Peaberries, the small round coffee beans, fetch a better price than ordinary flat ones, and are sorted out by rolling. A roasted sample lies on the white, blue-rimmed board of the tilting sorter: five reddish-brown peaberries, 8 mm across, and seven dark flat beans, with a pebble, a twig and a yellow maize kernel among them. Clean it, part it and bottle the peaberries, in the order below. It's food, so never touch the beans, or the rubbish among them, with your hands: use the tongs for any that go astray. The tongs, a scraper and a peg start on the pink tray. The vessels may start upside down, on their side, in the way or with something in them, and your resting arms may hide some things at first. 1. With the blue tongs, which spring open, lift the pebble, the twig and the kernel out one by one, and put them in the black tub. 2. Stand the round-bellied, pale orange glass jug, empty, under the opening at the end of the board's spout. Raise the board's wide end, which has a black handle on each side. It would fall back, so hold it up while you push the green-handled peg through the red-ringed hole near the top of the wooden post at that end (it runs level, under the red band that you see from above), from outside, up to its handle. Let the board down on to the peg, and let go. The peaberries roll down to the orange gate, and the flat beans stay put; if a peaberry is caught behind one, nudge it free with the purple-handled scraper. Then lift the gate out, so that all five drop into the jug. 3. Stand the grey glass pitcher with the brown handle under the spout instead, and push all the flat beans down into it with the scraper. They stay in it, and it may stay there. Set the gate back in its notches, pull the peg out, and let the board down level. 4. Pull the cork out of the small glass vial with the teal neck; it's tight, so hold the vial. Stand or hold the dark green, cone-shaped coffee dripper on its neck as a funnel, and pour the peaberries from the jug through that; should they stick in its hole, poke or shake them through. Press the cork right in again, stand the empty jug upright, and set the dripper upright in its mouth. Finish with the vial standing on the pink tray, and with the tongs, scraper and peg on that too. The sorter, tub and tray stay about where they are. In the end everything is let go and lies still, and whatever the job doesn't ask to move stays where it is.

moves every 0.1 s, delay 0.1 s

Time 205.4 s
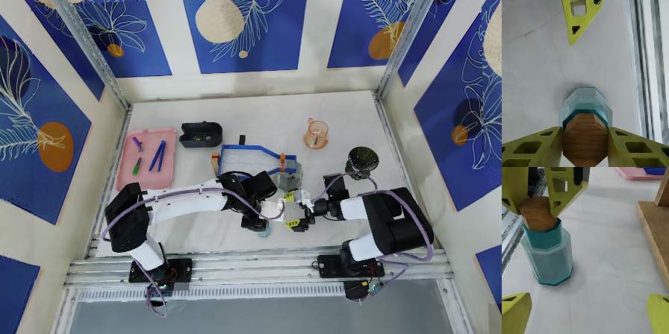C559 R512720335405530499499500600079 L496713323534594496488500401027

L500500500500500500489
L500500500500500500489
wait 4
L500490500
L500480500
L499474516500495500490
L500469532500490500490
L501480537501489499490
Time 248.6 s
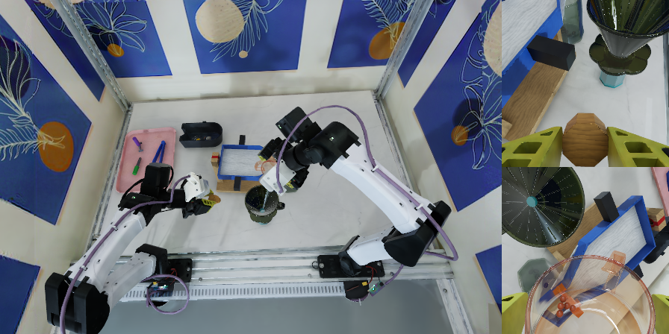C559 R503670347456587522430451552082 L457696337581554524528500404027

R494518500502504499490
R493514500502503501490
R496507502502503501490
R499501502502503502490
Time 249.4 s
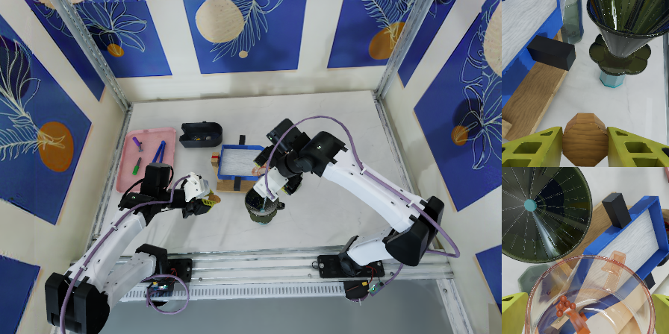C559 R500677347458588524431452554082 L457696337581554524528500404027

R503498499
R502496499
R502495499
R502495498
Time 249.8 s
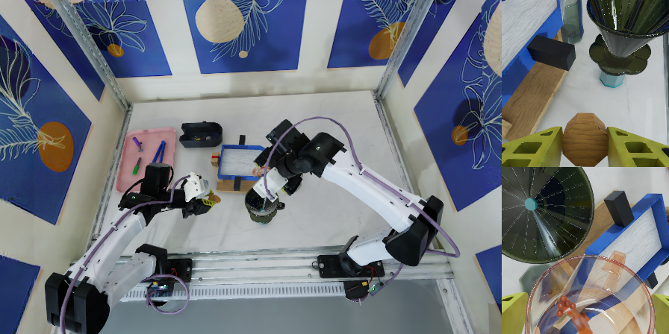C559 R500678347459588524431453554082 L457696337581554524528500404027

R502496499
R501498499
hold
hold
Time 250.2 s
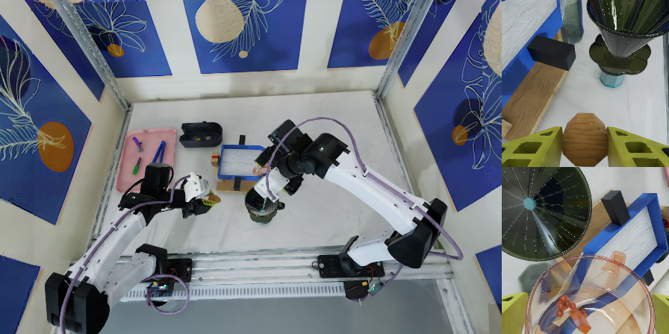C559 R501676346458587526432451554082 L457696337581554524528500404027

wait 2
R498501498504501498490
R497501496509501497490
R495501494515501495490
R496499496519503495490
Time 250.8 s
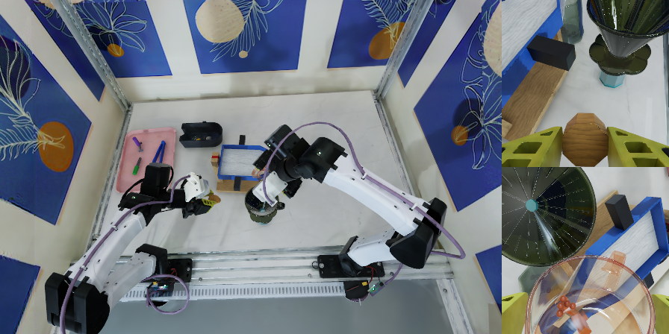C559 R500678344460587528429451551082 L457696337581554524528500404027

R497498499522504494490
R498499503523506493490
R499500505523506491490
R500500506523507491490
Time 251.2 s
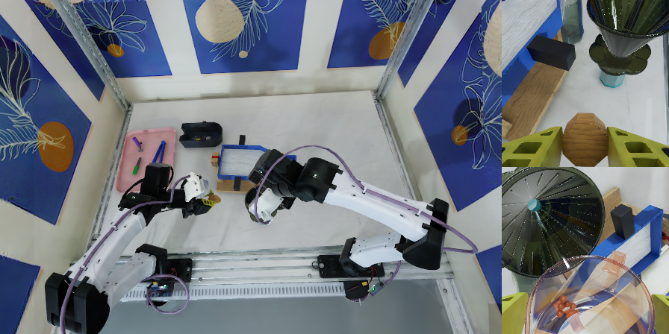C559 R497680339465583543424448539082 L457696337581554524528500404027

R501498508520507493490
R502497510517507494490
R503496511515506495490
R503497509513506495490
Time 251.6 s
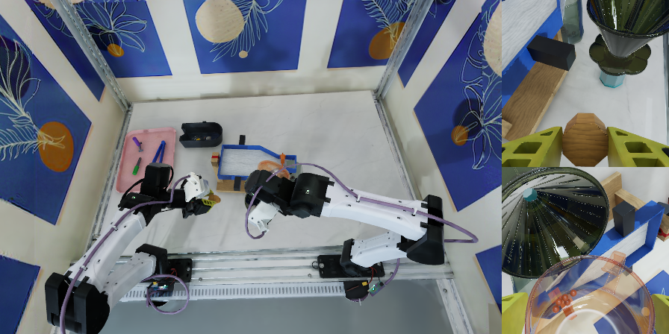C559 R496680338471577556421447532082 L457696337581554524528500404027

R502500507511505494490
R502501507511504494490
R502503507511504493490
R502504506510504493490
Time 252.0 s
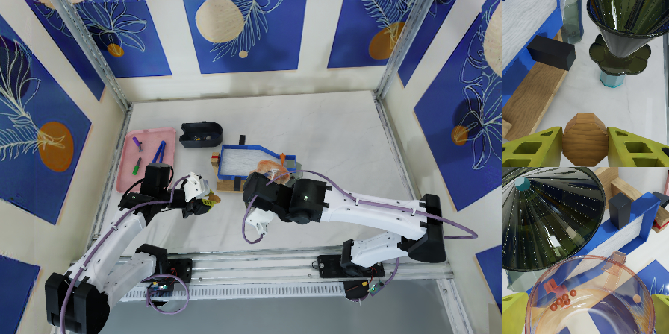C559 R496679337473573563420446528082 L457696337581554524528500404027

R501504506510504493490
R501504506511504493490
R501505506511504492490
R501505506511504492490
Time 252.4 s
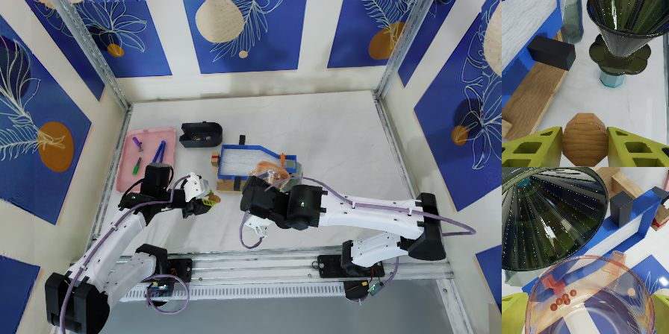C559 R495680336475569568419447525082 L457696337581554524528500404027

R501504506511504492490
R502504506511504492490
R502503506511504492490
R502504506512504492490
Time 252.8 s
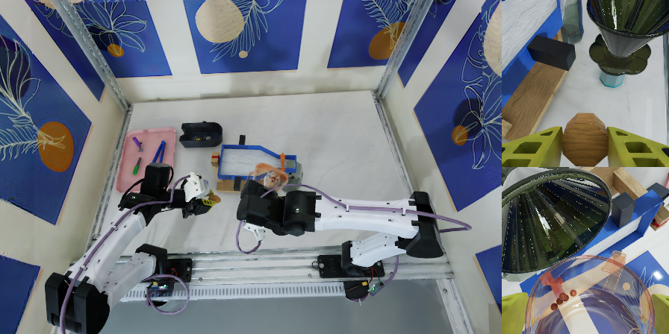C559 R495681336478566572417449521082 L457696337581554524528500404027

R503504506512504491490
R503504505512504491490
R503503505512504491490
R504503505512504491490
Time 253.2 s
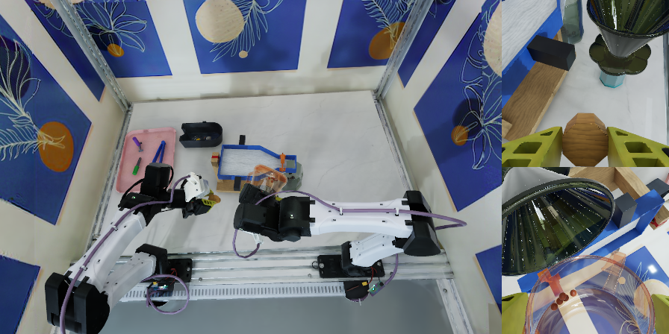C559 R494682335480562576415450518082 L457696337581554524528500404027

R504503505513504491490
R505503506513504491490
R504502506513504490490
R504501506513504490490
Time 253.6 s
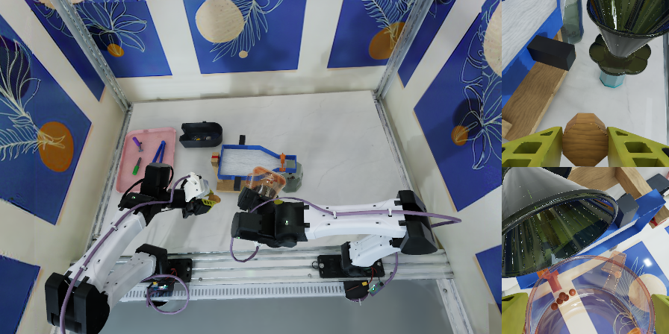C559 R493683334482557580414452515082 L457696337581554524528500404027

R504501505513504490490
R505500505513503490490
R506500505514503490490
R507500505514503489490
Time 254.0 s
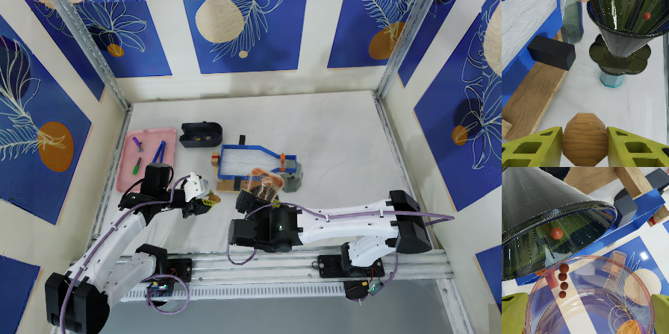C559 R492683333484552584413453513082 L457696337581554524528500404027

R506501505514503489490
R506501505514503489490
R507500505512503490490
R507499506510503490490
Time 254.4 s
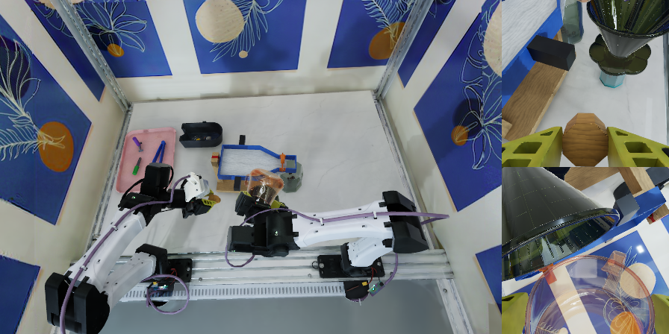C559 R492684333486548587411455511082 L457696337581554524528500404027

R508498506509503491490
R508498506508503491490
R507498506508502491490
R507498505507502492490
